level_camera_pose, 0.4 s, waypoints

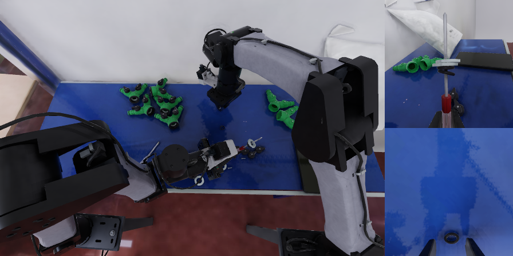R 85 530 339, 0 100 1, 72 -1 69, 32. L 99 471 154, 94 13 32, 30 13 -94, 10. Camera 549, -3 90 43, 100 4 0
R521632335500600501572499569032 L525618289594513532530513406010

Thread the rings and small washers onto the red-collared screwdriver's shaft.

R522635334500600499572500569030 L525618289594513532530513406000
